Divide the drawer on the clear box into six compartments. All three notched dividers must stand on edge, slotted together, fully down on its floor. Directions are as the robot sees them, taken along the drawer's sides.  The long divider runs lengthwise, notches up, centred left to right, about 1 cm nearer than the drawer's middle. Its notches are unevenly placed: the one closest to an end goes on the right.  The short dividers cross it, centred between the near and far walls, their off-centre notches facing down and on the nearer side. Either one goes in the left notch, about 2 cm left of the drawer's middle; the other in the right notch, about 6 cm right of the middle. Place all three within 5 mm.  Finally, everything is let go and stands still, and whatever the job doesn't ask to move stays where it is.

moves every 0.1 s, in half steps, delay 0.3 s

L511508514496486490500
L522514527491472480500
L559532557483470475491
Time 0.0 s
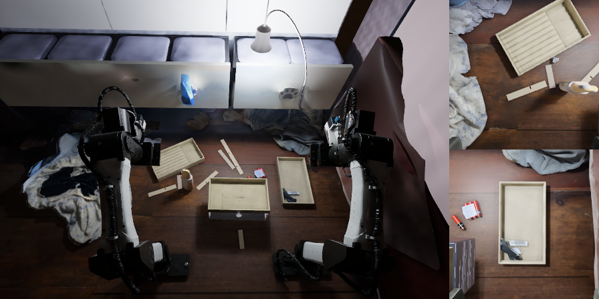C555 R588657357500589545600499501094 L442657354499588547600501501094

L587540582478470473491
L616550588474472478488
L625556583471470481492
L632562565473468488490
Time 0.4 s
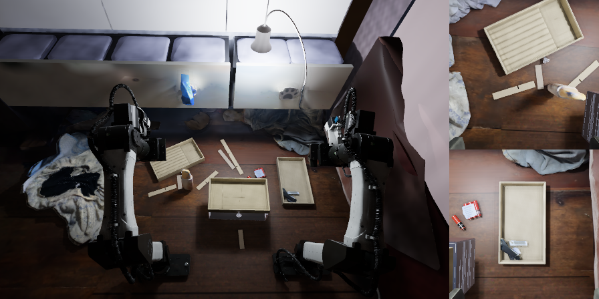C555 R588657357500589545600499501094 L451663362505592538599491509086

L636566552474468492493
L638572537476466499490
L638574534479466502493
L633582535485464507488
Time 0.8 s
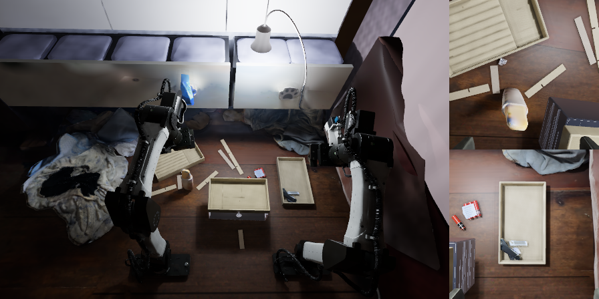C555 R588657357500589545600499501094 L475675374511597522597485518073

L629588537490462510491
L625598535496462513485
L622606533499462513489
L613608521500468514486
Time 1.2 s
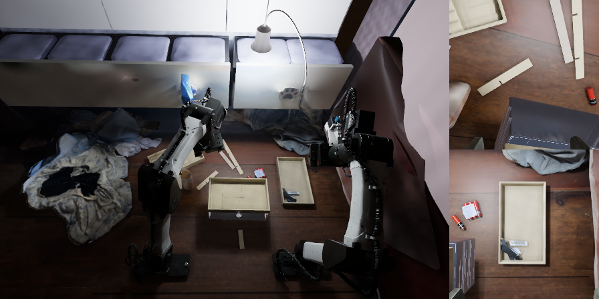C555 R588657357500589545600499501094 L500690379507599511595490529058

L606608512502474516491
L576584502502482513492
L551560499502488513500
L518526501503490508500
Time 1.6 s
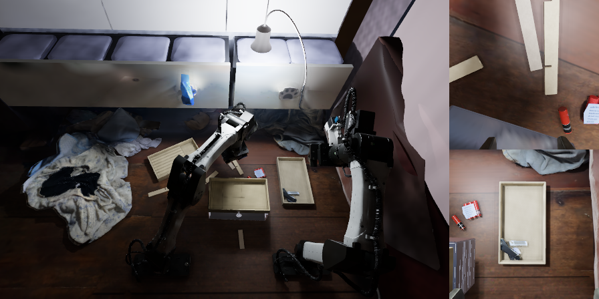C555 R588657357500589545600499501094 L521709382500600509592496540040

L500506508504492507500
L489500506503492508500
L489500506503494508500
L489502503501496507500
